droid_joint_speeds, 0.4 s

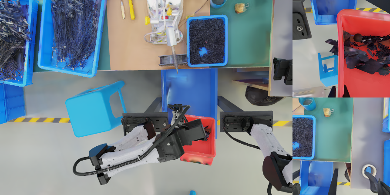R joints -12 76 98 -85 -5 -12, 270 -270 323, 47 0 -88, 2 -100 1, 92. L joints -72 63 63 -87 19 -72, -2 66 198, -28 -15 -95, 2 -99 15, 6. Camera 257 61 1032, -12 16 -98, -4 -99 -16

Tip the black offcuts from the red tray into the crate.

[0.00, 0.00, 0.00, 0.00, 0.00, 0.00, 0.00, 0.03, 0.22, -0.19, 0.01, 0.61, 0.08, 1.00]
